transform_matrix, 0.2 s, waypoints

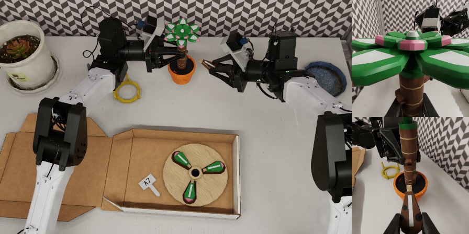R 521 -106 135, 35 87 -35, 92 -39 -4, 27. L 558 -10 158, -2 -100 2, -100 2 1, 25. Camera -1 -5 851, 46 1 -89, 1 -100 0
right matrix: 0.169 0.920 0.354 0.521 0.304 -0.390 0.869 -0.106 0.938 -0.039 -0.345 0.135; gripper: 0.027
left matrix: 0.014 -1.000 -0.019 0.558 0.017 0.019 -1.000 -0.010 1.000 0.014 0.018 0.158; gripper: 0.025

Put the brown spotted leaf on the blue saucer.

right matrix: 0.262 0.893 0.364 0.511 0.479 -0.449 0.755 -0.145 0.838 -0.023 -0.546 0.147; gripper: 0.016
left matrix: 0.033 -0.999 -0.012 0.557 0.013 0.013 -1.000 -0.010 0.999 0.032 0.013 0.130; gripper: 0.012
